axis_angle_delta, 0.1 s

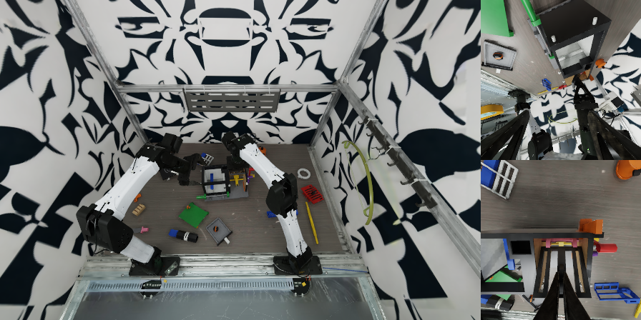R 401 -44 173, 24 4 -97, 11 -99 -1, 6. L 309 108 258, 17 -63 -76, 93 -15 33, 89. Camera -129 -46 891, 63 -2 -77, -1 -100 1

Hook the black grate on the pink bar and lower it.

right position: 0.0 0.0 -0.1; rotation: 0.09 -0.28 -0.96 0.5; gripper: 0.0
left position: 0.0 0.0 0.0; rotation: 0.74 -0.12 0.67 0.1; gripper: 9.0
